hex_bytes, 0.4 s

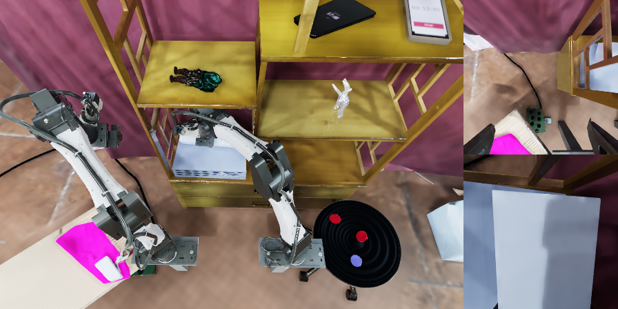R -119 870 574, -27 89 37, 8 -36 93, 51. L -389 672 444, 1 87 49, 100 0 -3, 92. Camera 983, -1 87 49, 100 1 0

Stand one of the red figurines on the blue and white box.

7EC8058018107F47FE01B800800800800800800000
